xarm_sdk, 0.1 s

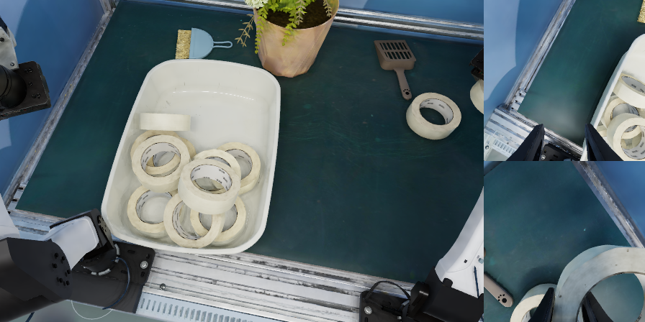R 538 -448 103, 34 -19 -92, -57 -82 -4, 24. L 187 420 261, 42 23 -88, 49 -87 0, 42. Camera -117 -1 746, 47 9 -88, 19 -98 0
right.set_servo_cartesian([537.6, -448.2, 103.3, -177.5, -22.5, -35.7])
right.set_gripper_position(217)
left.set_servo_cartesian([187.2, 419.9, 260.6, 179.8, -28.8, 29.3])
left.set_gripper_position(379)

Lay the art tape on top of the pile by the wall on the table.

right.set_servo_cartesian([537.5, -465.4, 78.7, -180.1, -22.3, -37.0])
right.set_gripper_position(0)
left.set_servo_cartesian([187.2, 420.0, 260.5, 179.8, -28.8, 29.3])
left.set_gripper_position(377)
